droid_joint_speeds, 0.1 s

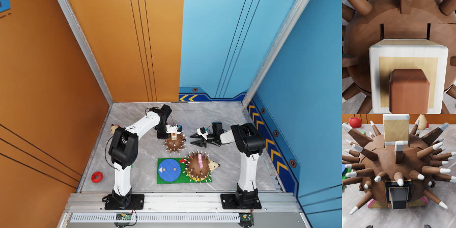R joints 9 123 53 23 -76 -47, 350 -79 55, 0 98 -17, 100 0 1, 44. L joints -28 114 94 -64 8 58, 343 95 99, 2 -17 -99, -100 -6 0, 7. Camera -124 56 884, 65 0 -76, 0 -100 -1

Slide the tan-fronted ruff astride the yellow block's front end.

[0.00, 0.00, 0.00, 0.00, 0.00, 0.00, 0.54, -0.02, 0.02, 0.05, -0.04, -0.01, -0.01, 1.00]
